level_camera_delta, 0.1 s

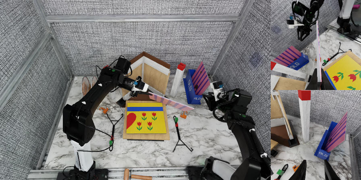R 392 636 503, -27 40 88, 93 -12 34, 33. L 70 561 457, 91 34 -21, -37 49 -79, 6. Camera 873, 0 76 65, 100 0 0

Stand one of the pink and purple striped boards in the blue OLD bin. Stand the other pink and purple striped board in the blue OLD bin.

R475507464497479494501 L500500500500500500494
